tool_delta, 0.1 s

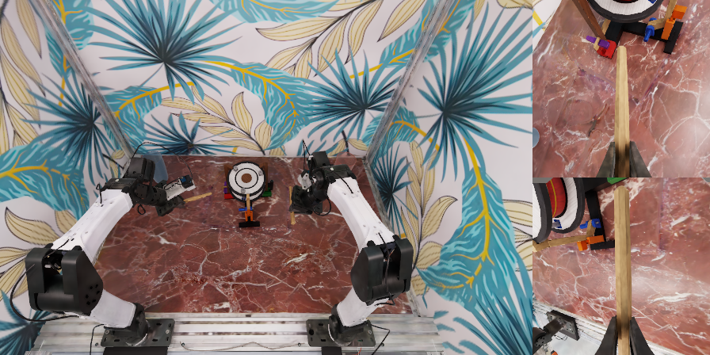R 105 711 437, -43 90 13, 90 44 -6, 12. L -280 730 476, 42 82 39, 45 18 -87, 12. Camera 911, 2 78 63, 100 -2 0

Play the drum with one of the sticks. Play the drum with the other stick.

R499534541483504493488 L477513528495509496488
